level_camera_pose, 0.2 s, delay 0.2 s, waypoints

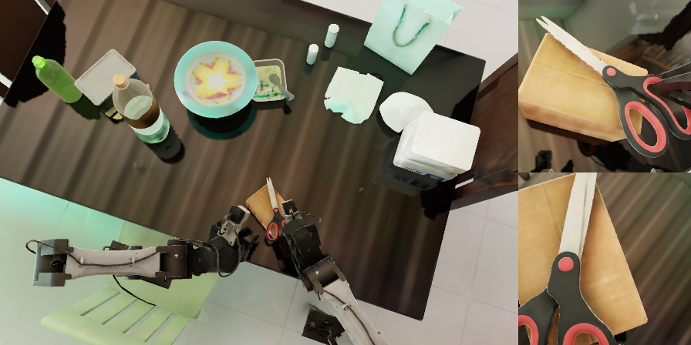R 90 1118 113, -16 82 54, 94 -3 33, 11. L -32 1079 95, 62 64 46, 75 -30 -59, 55. Camera 1249, 0 97 23, 100 0 0
R523779278484582554594497533011 L492770274562564546575470441055

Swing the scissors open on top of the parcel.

R521779280481576563596500529000 L493769274567560545571467438055
